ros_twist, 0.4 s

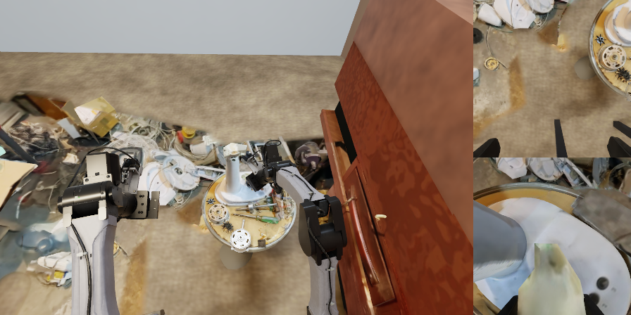R 512 -65 96, 43 36 -83, 65 -76 1, 49. L 272 273 311, 46 -2 -89, 0 -100 2, 92. Camera -62 26 893, 66 -3 -75, -2 -100 2

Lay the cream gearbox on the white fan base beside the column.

right_twist: {linear: {x: -0.001, y: 0.004, z: -0.018}, angular: {x: 0.00, y: 0.01, z: 0.00}}
right_gripper: {position: 0.039}
left_twist: {linear: {x: 0.000, y: 0.000, z: 0.000}, angular: {x: 0.00, y: 0.00, z: 0.00}}
left_gripper: {position: 0.092}
